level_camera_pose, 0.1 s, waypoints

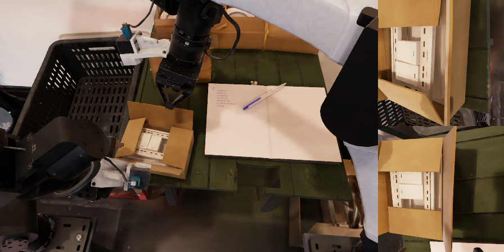R -45 406 320, -29 94 -17, 20 24 95, 53. L -158 466 212, 30 81 49, -16 55 -82, 59. Camera 550, -3 85 52, 100 4 0
R489601330471594483520524595053 L460616303530581549484555418059

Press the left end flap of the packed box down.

R489601330471594483520523595052 L465621304534581547483555418060
